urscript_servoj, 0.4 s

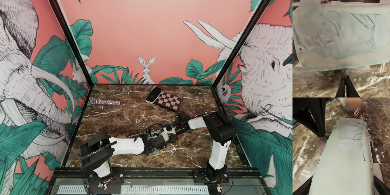R joints 22 112 47 -11 -62 -75, 233 -48 15, -23 86 -45, 97 26 0, 83. L joints -67 91 47 -31 -14 -69, 153 37 26, 31 -15 -94, 4 -98 17, 4. Camera -129 87 894, 63 -2 -78, 0 -100 2
servoj([0.3852, 1.9516, 0.8166, -0.1892, -1.0903, -1.3127]) # right
rq_move(28) # right
servoj([-1.1749, 1.5812, 0.8198, -0.5339, -0.2481, -1.2063]) # left
rq_move(244) # left

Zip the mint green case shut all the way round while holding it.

servoj([0.3832, 1.9440, 0.8119, -0.1942, -1.0752, -1.2991]) # right
rq_move(141) # right
servoj([-1.1819, 1.6525, 0.8900, -0.4740, -0.2100, -1.2122]) # left
rq_move(255) # left
